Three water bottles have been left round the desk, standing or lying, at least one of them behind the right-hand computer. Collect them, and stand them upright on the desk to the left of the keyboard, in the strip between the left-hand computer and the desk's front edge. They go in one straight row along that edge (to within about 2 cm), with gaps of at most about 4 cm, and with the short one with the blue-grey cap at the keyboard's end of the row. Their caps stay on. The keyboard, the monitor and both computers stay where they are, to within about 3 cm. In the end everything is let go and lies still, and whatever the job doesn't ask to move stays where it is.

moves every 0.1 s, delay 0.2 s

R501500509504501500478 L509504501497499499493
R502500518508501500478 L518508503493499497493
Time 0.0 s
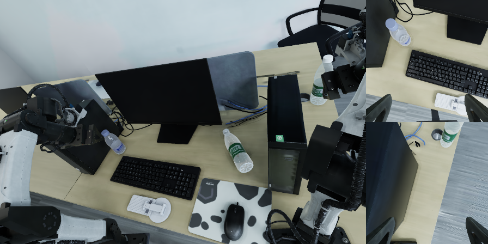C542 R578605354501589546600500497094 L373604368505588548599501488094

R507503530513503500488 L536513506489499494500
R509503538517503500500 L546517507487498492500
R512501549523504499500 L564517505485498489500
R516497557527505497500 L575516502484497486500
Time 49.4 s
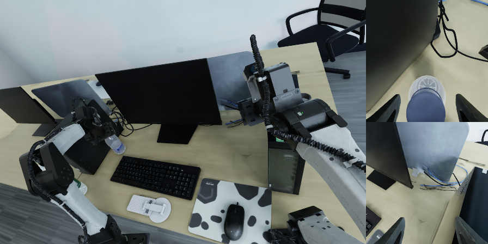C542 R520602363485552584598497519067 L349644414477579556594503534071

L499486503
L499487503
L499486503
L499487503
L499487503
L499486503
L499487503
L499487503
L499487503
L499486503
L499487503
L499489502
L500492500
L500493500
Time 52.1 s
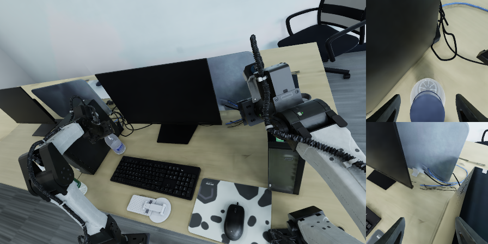C542 R520602363485552584598497519067 L348642415476578558594503534071

L501494500501501499460
L501495499500501499460
L501495499500501499460
L500495499500500500463
L500495499500500500463
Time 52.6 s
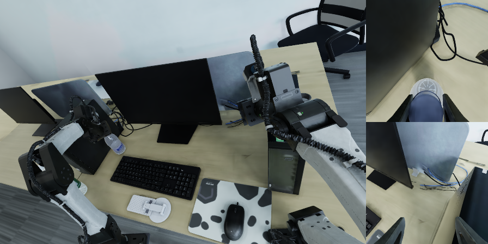C542 R520602363485552584598497519067 L348641415477578558594503534038

L500495499500500500463
L500495499
L501495499
L498464504506501502490
L496434508511501505490
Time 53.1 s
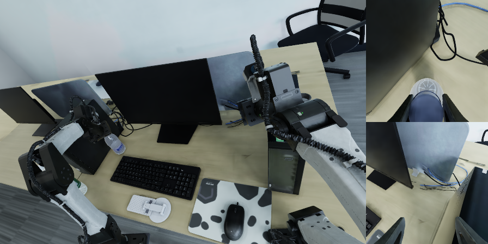C542 R520602363485552584598497519067 L348641415477578558594503534037

L495422506512501504490
L495418503512501504490
L496439487507501502490
L496460474503500501490
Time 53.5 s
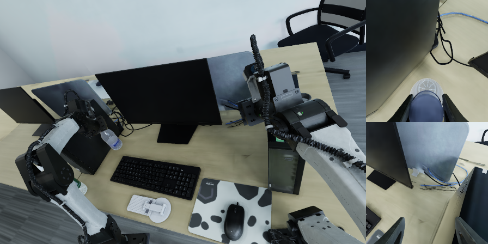C542 R520602363485552584598497519067 L347631416476576560594502535037

L496478467
L495485468502500501490
L498490478
L501491490503502502490
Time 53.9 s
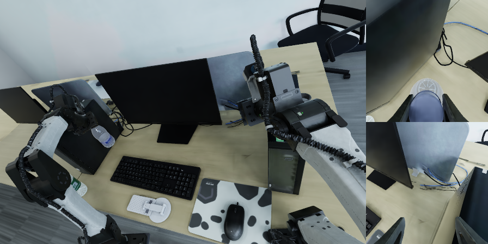C542 R520602363485552584598497519067 L345621410475576560593501537037

L503491499504503502490
L503490501504503502490
L503490501504503502490
L503490501504503503490
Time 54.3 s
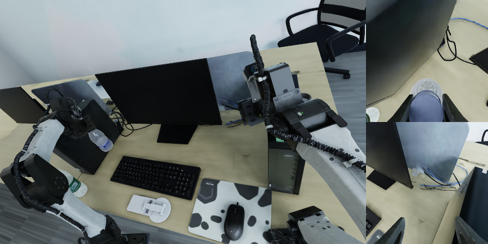C542 R520602363485552584598497519067 L344621405474577559592501539037

L503503501501502501490
L503515501498500499490
L503515501
L502511502
L501508504
L501506504
L501506504
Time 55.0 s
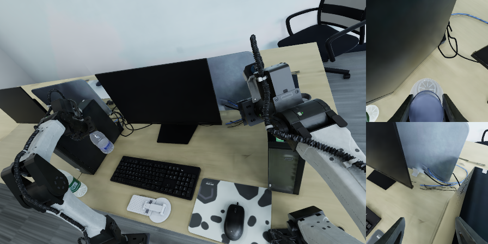C542 R520602363485552584598497519067 L344623404475578557592501539037

L501506504
L501506504
L501506504
L500505505
L499502505
L499499506
